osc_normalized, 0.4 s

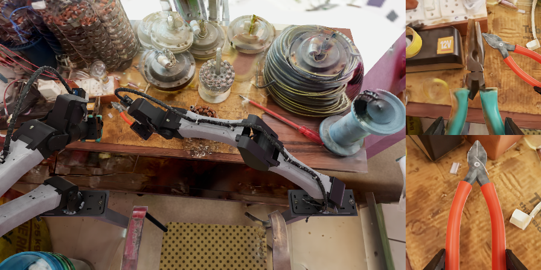R 276 207 47, 41 56 -72, 81 -58 1, 54. L 226 336 133, 56 0 -83, 0 -100 0, 57. Camera -149 -19 909, 40 0 -92, 0 -100 -1

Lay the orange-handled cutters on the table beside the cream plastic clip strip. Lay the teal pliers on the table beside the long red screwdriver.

[-0.005, -0.001, -0.006, 0.000, 0.000, 0.000, 0.72, 0.000, 0.000, 0.000, 0.000, 0.000, 0.000, 0.64]
